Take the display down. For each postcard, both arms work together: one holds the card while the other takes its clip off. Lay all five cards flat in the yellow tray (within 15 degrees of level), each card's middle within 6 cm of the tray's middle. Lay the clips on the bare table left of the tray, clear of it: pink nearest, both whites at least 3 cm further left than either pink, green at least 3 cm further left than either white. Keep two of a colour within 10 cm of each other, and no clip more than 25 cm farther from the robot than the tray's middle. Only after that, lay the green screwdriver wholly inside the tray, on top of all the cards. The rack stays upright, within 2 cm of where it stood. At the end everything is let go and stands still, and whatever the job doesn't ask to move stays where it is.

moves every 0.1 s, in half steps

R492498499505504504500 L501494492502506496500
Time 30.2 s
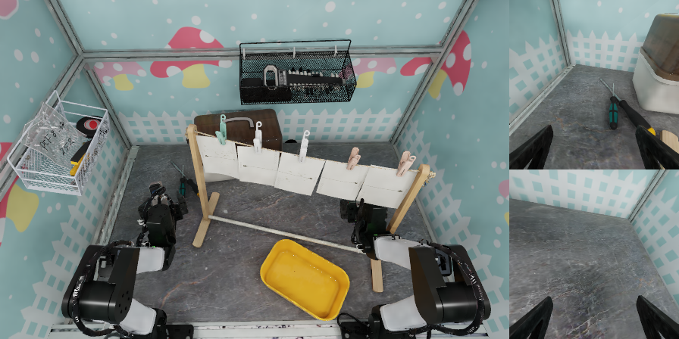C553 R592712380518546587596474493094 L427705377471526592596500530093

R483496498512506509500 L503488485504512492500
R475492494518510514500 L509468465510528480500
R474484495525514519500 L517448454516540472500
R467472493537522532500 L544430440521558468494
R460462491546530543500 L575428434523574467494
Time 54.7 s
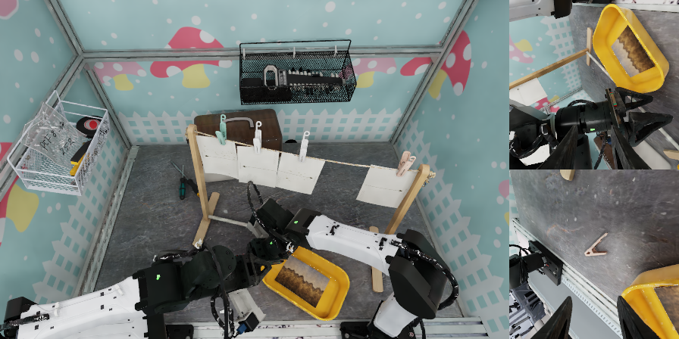C553 R502706321442581487572558538051 L510672309575556536439579504040

R524370550619450600500 L465418481518526506510
R529364551625458598500 L469420489511520504507
R537354550633468592500 L475424494504514502510
R543344545640476589500 L478426497500510503506
R553338542647484578496 L488428507489502499511
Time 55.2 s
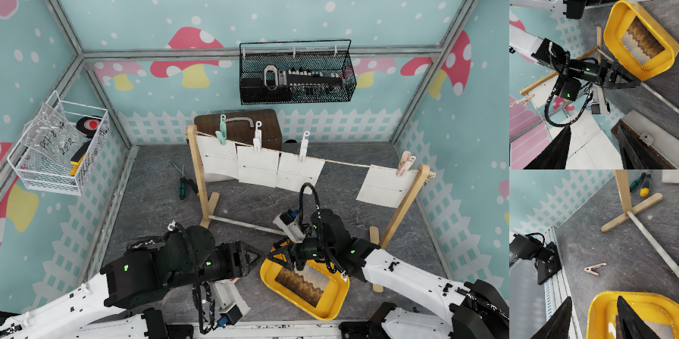C553 R515696326414549512538547579051 L505656310578553533440579514053

R562332538652492572500 L495426516481496495508
R574328536655504559500 L500424526473492491512
R586326532656514551500 L504424528466488489508
R593326534646524538500 L512424531459486484512
R597328536635530529500 L520428538454484480508
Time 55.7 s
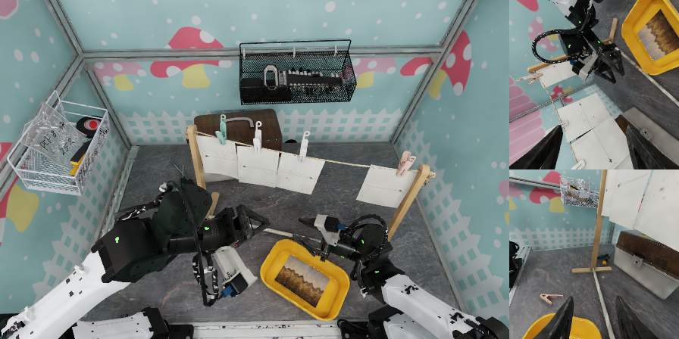C553 R531681337408503540539489591048 L506640318579552533445583500072

R582348540608526522500 L527434545449484477510
R568374541584520516500 L533436548445486475506
R538402542560510512500 L538440552444488470507
R516406543549502510500 L543444555441490467500
R488408540542498508500 L547448554441494467500
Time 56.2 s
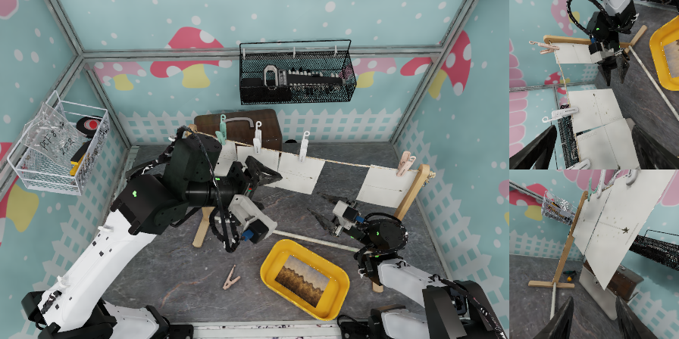C553 R541668353415480549552460575048 L513627335583547529462587467085

R473416537532498505500 L552450553442498464500
R470424539525492503491 L552454551445502465500
R474432548520488500491 L550458547447506465500
R488448563512484496486 L548456546453508466500
R494458561508480491490 L546456543457508468500
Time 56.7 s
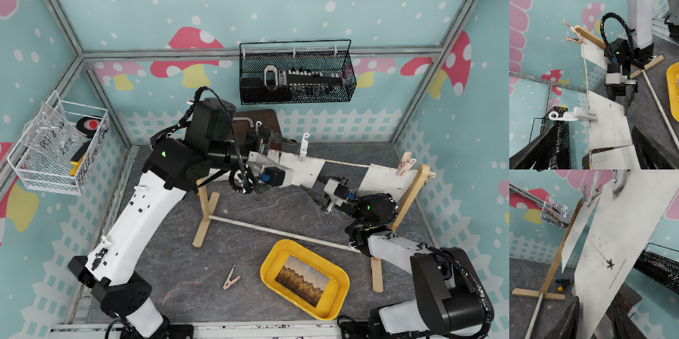C553 R535660365411478540546453576033 L523622350591538517479578441085

R501462547508480491490 L543468532466506476500
R504468535507480492494 L540478525475502484500
R504474512505486496500 L538494519485496494500
R503476500504490499500 L536506517491490502500
R505476494506494501500 L534514517495488506500
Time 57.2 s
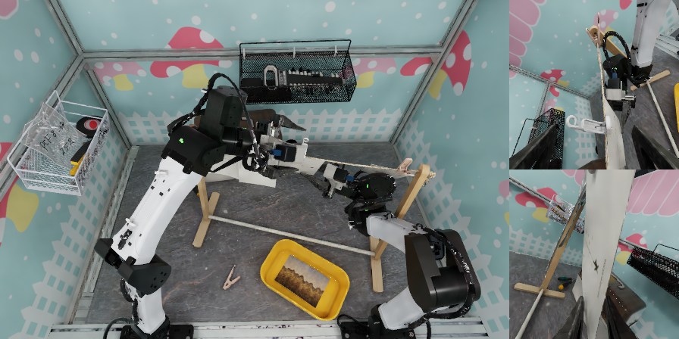C553 R535659371407483532536452580025 L529621356593534515484572433085

R506472495507498502500 L531518517497486510500
R508470497507500502500 L519516515496488508500
R509470498508500504500 L509512511495490506500
R509468498510500503500 L504508505495494504500
R509466498510502503500 L503504500497496502500
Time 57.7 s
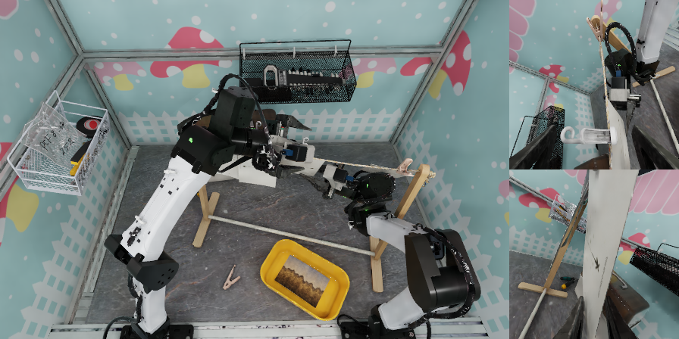C553 R535660371406484531535453581025 L532623358591537519485572433085

R509466498510502503500 L504504499
R510466500511502504500 L504504499
R509464498512502503500 L504504499
R509462498512502503500 L506504498
R509462498512502503500 L506502498
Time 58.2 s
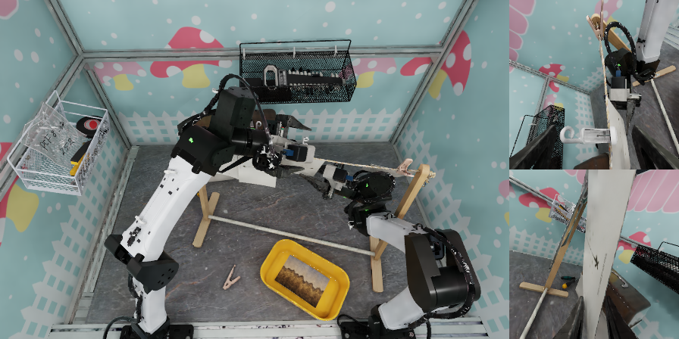C553 R535660371406484531535454581025 L532623358591537519485572433085

R509462498512502503500 L504502499
R509462498514502505500 L504502499
R509462498514502505500 L504502499
R509466495512502503500 L504502499
R508470497511502504500 L504502499
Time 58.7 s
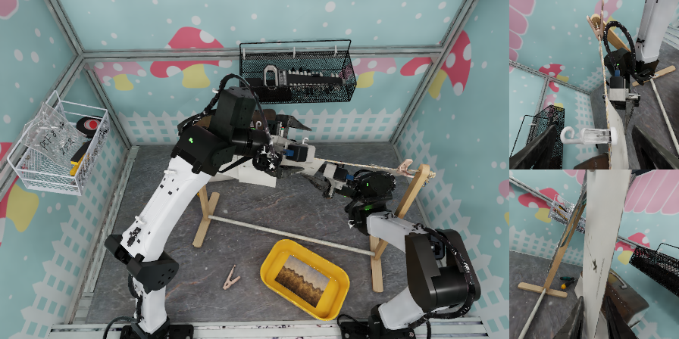C553 R535659371406484531535453581025 L532623358591537519485572433085

R508470497511502504500 L504502499
R508470497511502504500 L504502499
R508470497510502503500 L504502499
R508470497510502503500 L504502499
R506472495510502503500 L503502500
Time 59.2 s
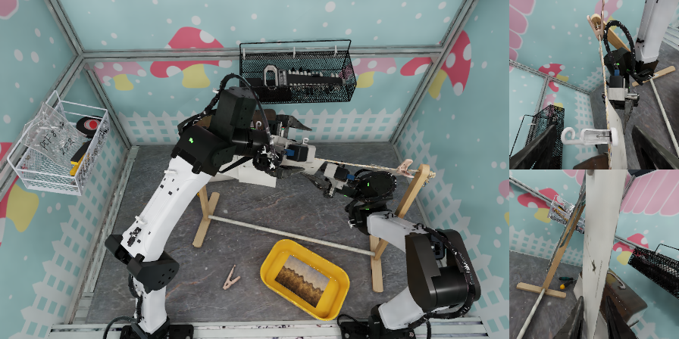C553 R535659371407483531536452580025 L532623358591537520485572432085

R505474494508500504500 L503502500
R505474494508500504500 L503502500
R504476495508500504500 L503502500
R505478496507500502500 L503502500
R505478496507502502500 L503502500
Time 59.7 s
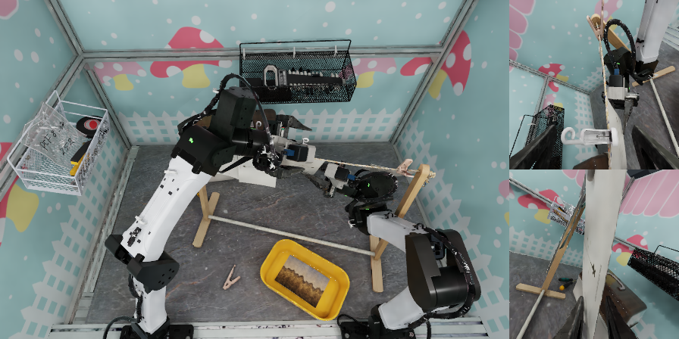C553 R535658371407483531536452580025 L532623358591537520485572432085

R505480496507502502500 L503502500
R505480496507502502500
R506482498506500501491 L505512484497498500485
R507484499506500501491 L504522466499498498485
R506484501506500501487 L503516468500498497484
R504484499504500502491 L497478477509498493492
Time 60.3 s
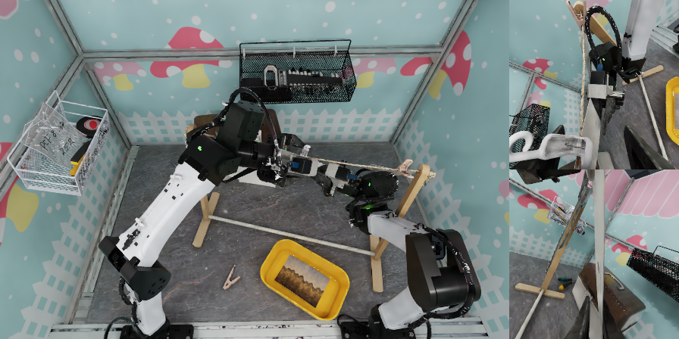C553 R536658371407483531536451580009 L534631355589542518482567428065

R502486499504500502489 L494452489513498487479
R502488499503500500494 L494462489508500491482
R503488500 L495468487507502492473
R504486502 L493474485506502495482
R504486502 L492478483505502496476
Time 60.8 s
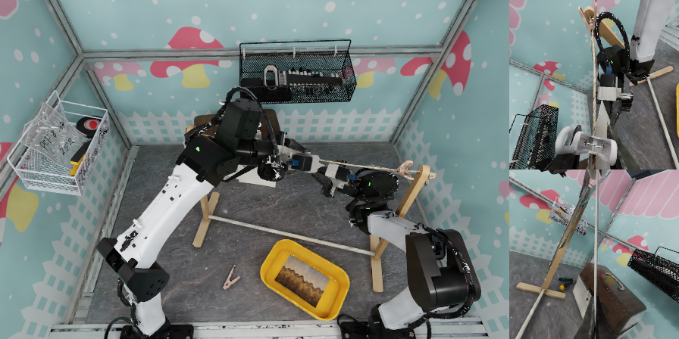C553 R536658371406483530535451580001 L534628356590538520486571431026

R504486502 L491482482503502498484
R503486500 L491482482503502498489
R503484500 L494480482503502498492
R503484500 L494480482503502498492
R501484502 L492480483503502498492
R503484500 L490476477502504496490
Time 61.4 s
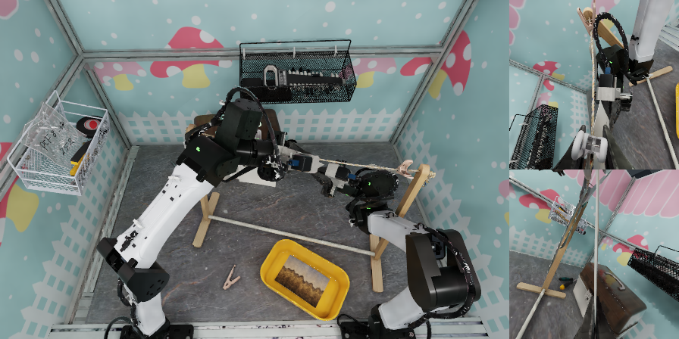C553 R536658371406483531535451580001 L534628356590539520485570431020

R503484500 L489470473502506493490
R501488502 L486460463501510489490
R502492503 L485450451500514487490
R505500506 L483442442499516483490
R505506509 L482440441498518481490
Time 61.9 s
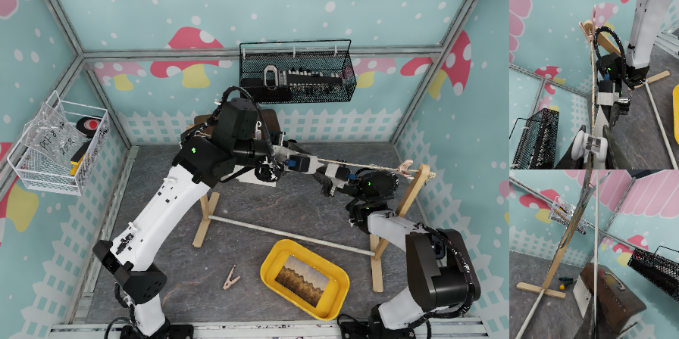C553 R536658371406483530535451580001 L533625352592535517485571431020

R505516509 L484446447499516483490
R503522508 L487454457501514484490
R505522504 L491466469501510489490
R506522501 L493474478501508492490
R506516498 L492476481502506493490
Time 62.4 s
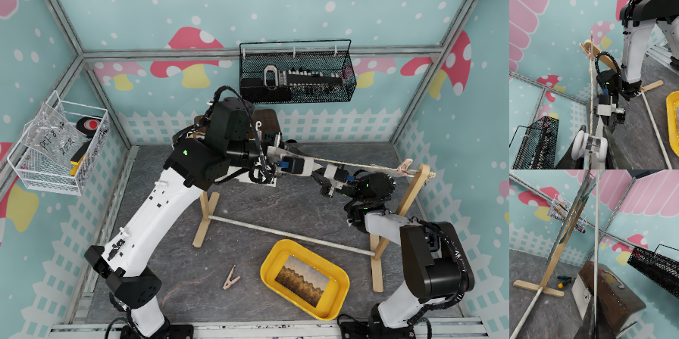C553 R536661373406482530535450579001 L533621348594531511485570430020

R503514498 L494478482502506493490
R503510498 L492478483502504493490
R503510498 L493478485504504495490
R503512498 L493478485504504495490
R503512498 L493478485504504495490
R503512498 L492478486504504495490
R503512498 L492478486504504495490
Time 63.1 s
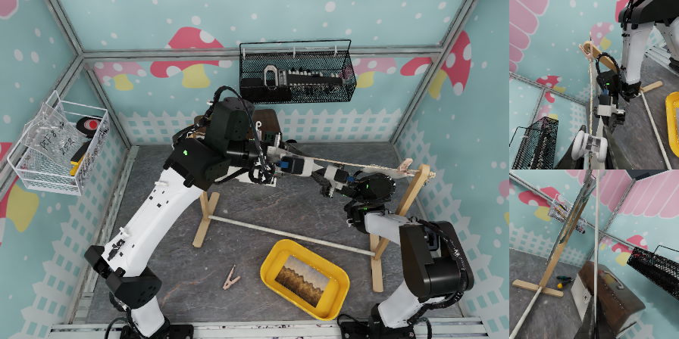C553 R536661373406482530535449579001 L533621347594531511485570430020

R504512499 L492478486504504495490
R503510500 L493478485504504495490
R501506502 L493478485504504495490
R501504502 L493478485504502495490
R501504502 L493478488504502495490
R501504502 L491478489504502495490
R501504502 L491478489504502495490
R501504502 L493478488504502495490
R501504502 L493478488504502495490
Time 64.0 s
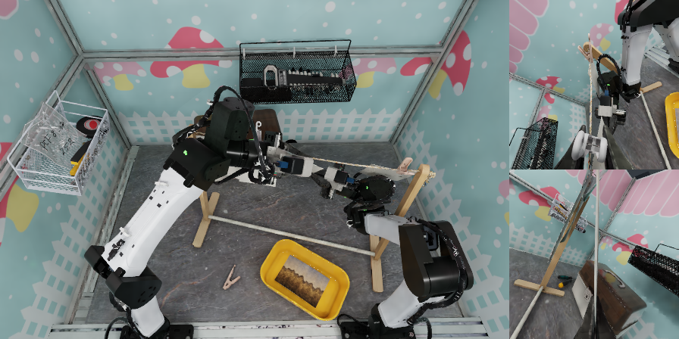C553 R536662372406482530535450579001 L533621347595531510484570430020

L493478488504502495490
L491478489504502495490
L493478488504502495490
L493480488504502495490
L493480488504502495490
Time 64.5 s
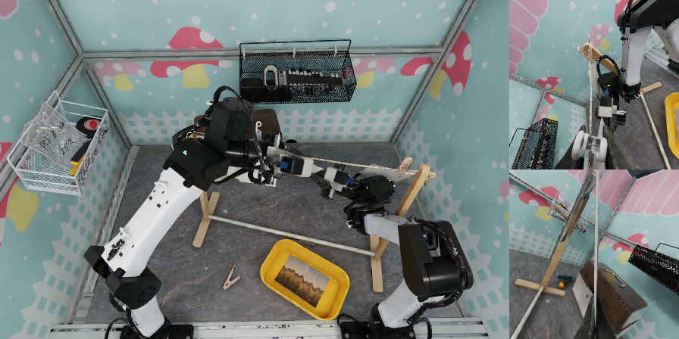C553 R536663372406482530535450579001 L533620347595531510484570430020

L493480491504502495490
L494482492504502495490
L494484492
L497486492
L495484494
R508500497501508504500 L483500488500494503490
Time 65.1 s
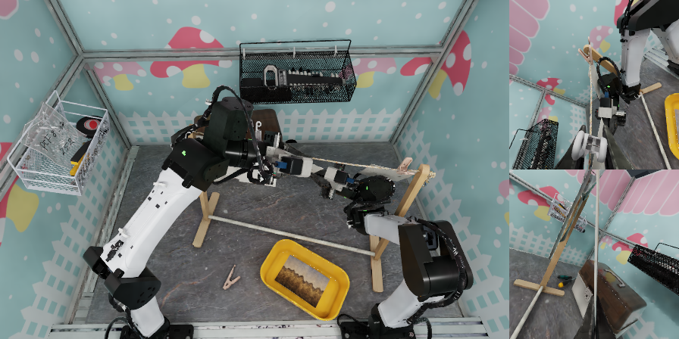C553 R536663373407482531536450579001 L532620346595530509484570430020

R516500495502514509500 L471514482495490509490
R517500489503520510500 L443550476487476523490
R517488486507524512500 L419582474479466534490
R511480481510526513500 L396622477473456547490
R508470478513526513500 L385642483471452553490
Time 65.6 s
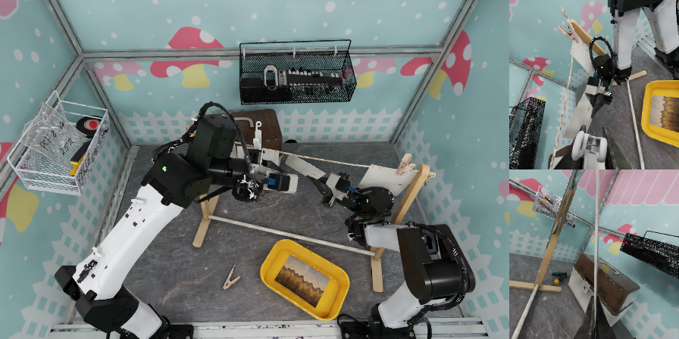C553 R540668371413479545549457575001 L520631340587546519485561422020

R503468475514526512500 L379660491470452559490
R500472474515524509500 L376666498470452562490
R499476470512524506500 L370668502472452565490
R500478467511524504500 L366668501472454565490
R497482464511522504500 L365664496475458565490
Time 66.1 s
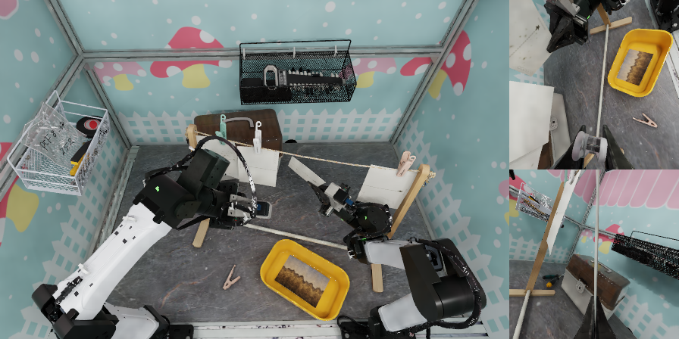C553 R539667366421474556562458567001 L498661338557578526489539409020

R497488467508522504500 L363660493475460565490
R498494468504522502500 L363656490476464567490
R500492467504520502500 L362652489474464568490
R498492458501518502500 L359650485473468569490
R499500453495514504500 L361648484471470571490
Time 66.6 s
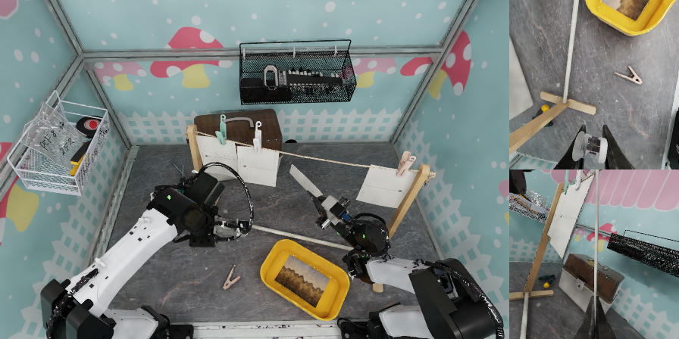C553 R539668359428473564569460560001 L476688336521596520497521402020

R504518454478512507500 L361648481470472572490
R513530462461512512500 L363648480468476573490
R515546468441512518500 L375628483475480565490
R513560467426512522500 L386610487479484557490
R506574465416512520500 L411588490486490544490
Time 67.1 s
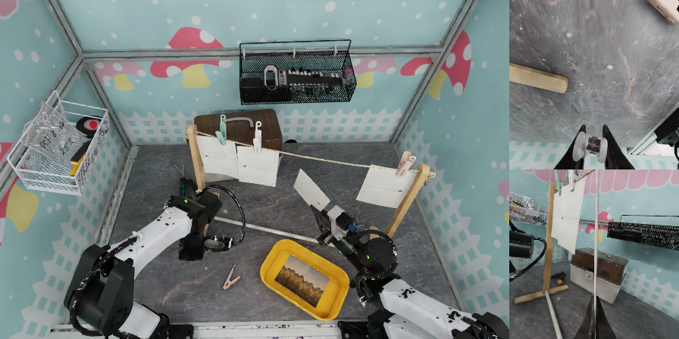C553 R540670347435482574576484563001 L452717332479598500508502400020

R502588463411514516500 L430574491490494536490
R501598459410514502500 L455566492494498525490
R503594455413516492500 L468564492495498516490
R507578444420518479500 L477556490495498514490
R510572434424516468500 L480550490496498511490
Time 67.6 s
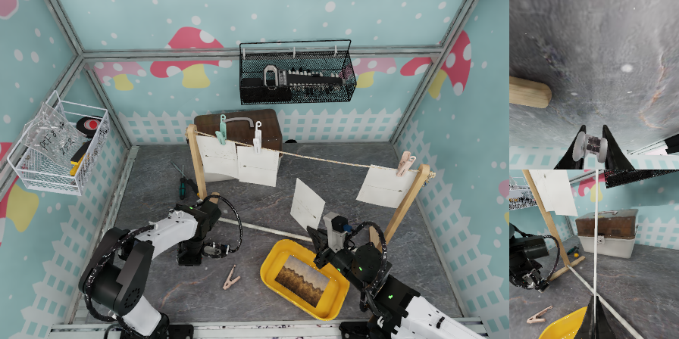C553 R538682336439519577580515559001 L447729333470595498510501401020

R521572423431516450500 L481532489495500509490
R530580415434514435500 L482520486495500509490
R540580408445510413500 L479510483493500511490
R551576407457506399500 L478508479490500510490
R560566415475502390500 L476508476490500510490
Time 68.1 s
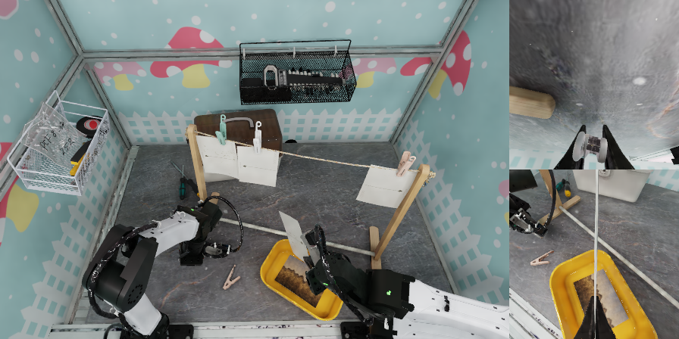C553 R537695318461569561583497556001 L448731334471596500511503401020

R569554426489498389500 L476508476489500511490
R573540443505494389500 L476508476489500511490
R574524458513490393500 L476508476489500511490
R566508474519490404500 L476508476489500511490
R556500484521490413500 L476508476489500511490
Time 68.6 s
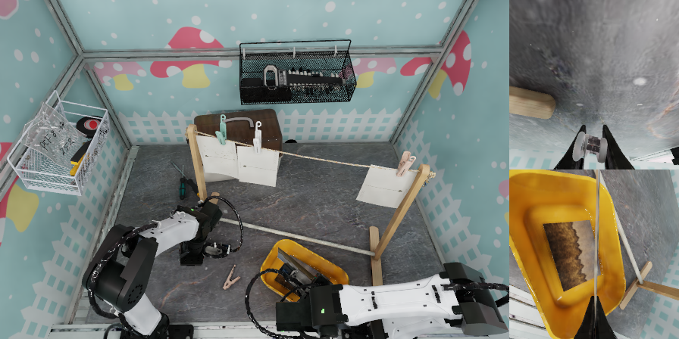C553 R545707307512579560557445561001 L448731334471596500511503401020

R549498495519492430500 L476508476489500511490
R540500502516492442500 L476508476489500511490
R534512514512494463500 L479506476490500510490
R528526519508494478500 L484504480491500507490
R526540520505494486500 L490500487494500505490
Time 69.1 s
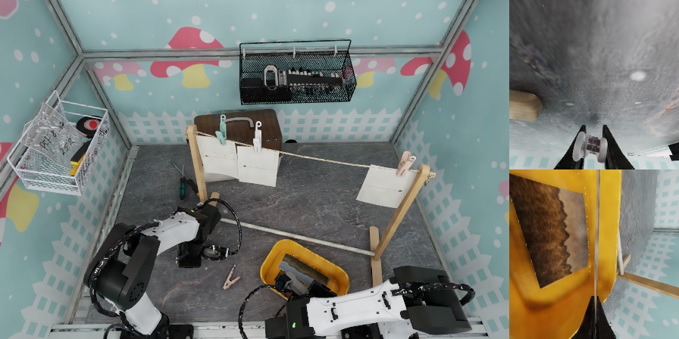C553 R551714307530569566538428558001 L446732332467594497511500401020

R518548519503494490500 L493500491
R505544513502494493500 L495498491
R499534508502494496500 L495498491
R498516504502494496500 L495498491
R501502504501496494500 L497498492
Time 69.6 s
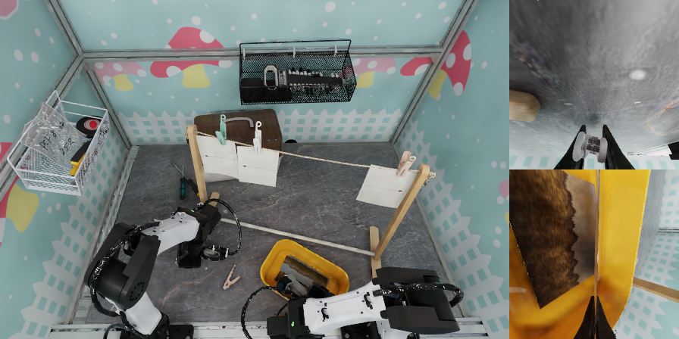C553 R551722309530569566538428558001 L445732332467594496511500401020

R505494504502496493500 L497498492
R507494502501496492500 L497498492
R507494502501496492500 L497498492
R508492501501496492500 L497498492
R508492501501496492500 L498500494
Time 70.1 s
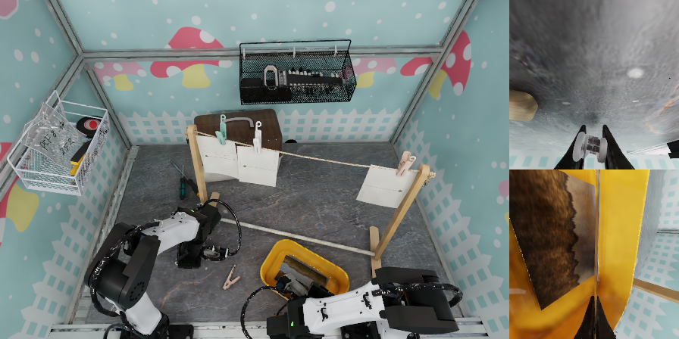C553 R551722309530568567538427558001 L445732332466594496511499401020

R508492501501496492500 L498500497
R508492501501496492500
R508492501501496492500
R510492500500496490500
R510494500500496490500
R510494503499498493500
R511494501499498493500
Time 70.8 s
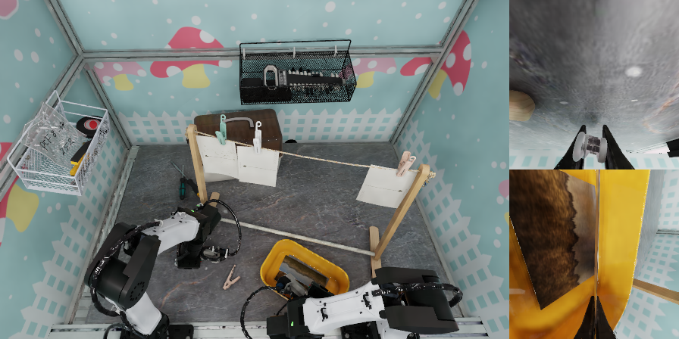C553 R551722309530568567537427558001 L445732331466594495511499401020

R510492500499498493500
R508492501499498493500
R508492501501498494500
R508492501501498494500
R508492501501498494500
R508492501501498494500
R508492501501498494500
R508492501501498494500
R508492501501498494500
R508492501501498494500
R508494501
R506496501
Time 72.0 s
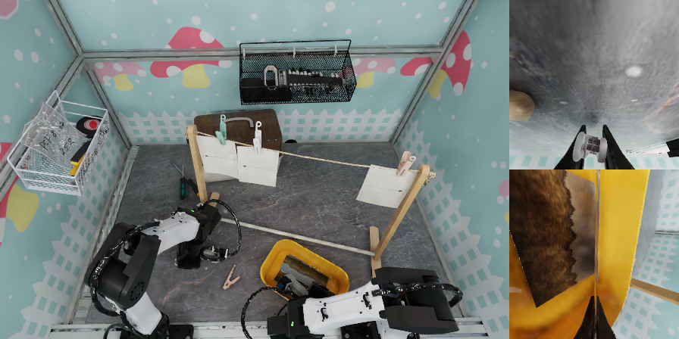C553 R552722310531567567535426558001 L445732331466594495511499401020

R503496500
hold
hold
hold
hold
R500498500500500500518 L500500500500500500514
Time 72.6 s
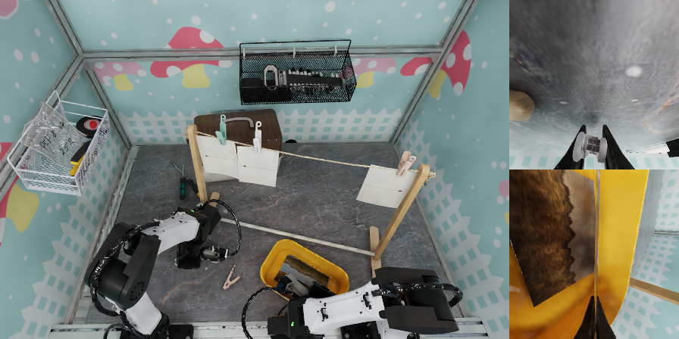C553 R552722310532567567534426558003 L445732331466594495511499401021

R500498500500500500518 L500500500500500500505
R499498498500500500513
L500500500500500500495
hold
hold
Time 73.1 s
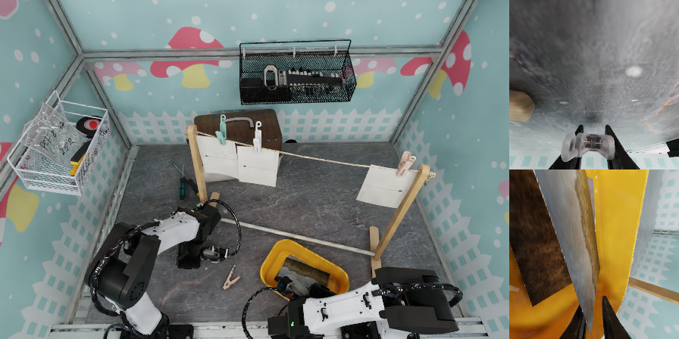C553 R553721310532567567533426558018 L445732331466594495511499401025

hold
R491486489 L500500500500500500511
R486472478 L500500500500500500511
R479454463 L500500500500500500518
R477442452 L500500500500500500512
